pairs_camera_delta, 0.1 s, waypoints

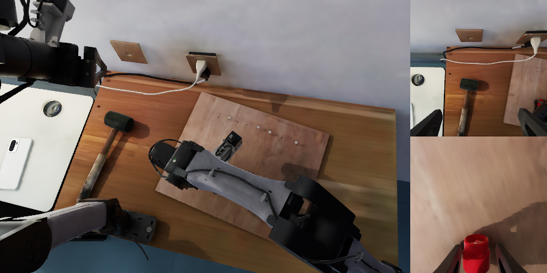R 40 91 725, 37 6 93, 73 59 -33, 43. L -244 -137 514, 18 -17 97, 98 15 -16, 92. Camera 738, -10 -33 -94

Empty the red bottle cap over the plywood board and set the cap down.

R: position x=-3 y=+2 z=+5 rotation rx=-0.3 ry=-0.3 rz=-0.2 grip=-5 | L: position x=+0 y=+0 z=+0
